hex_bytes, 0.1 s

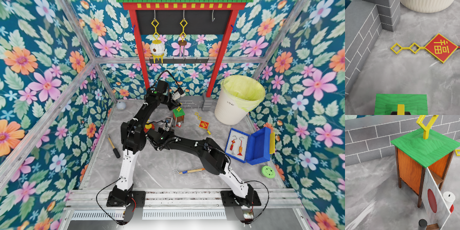R -16 687 445, 30 35 89, 95 1 -33, 0. L 48 598 565, 74 61 27, 34 2 -94, 5. Camera 799, 0 78 62, 100 0 0

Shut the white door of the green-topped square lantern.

7EF84188084580E7D7FFF8057FE7FE800800800FFF
